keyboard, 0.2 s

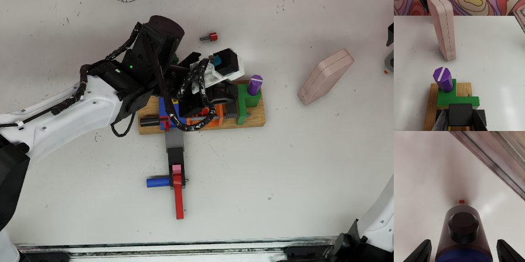R 465 779 426, -1 100 -4, 67 -2 -75, 72. L 85 721 306, 87 49 6, 7 0 -100, 22. Camera 854, 4 95 31, 100 -4 0

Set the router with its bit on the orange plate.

R> r1 L> f5 x22
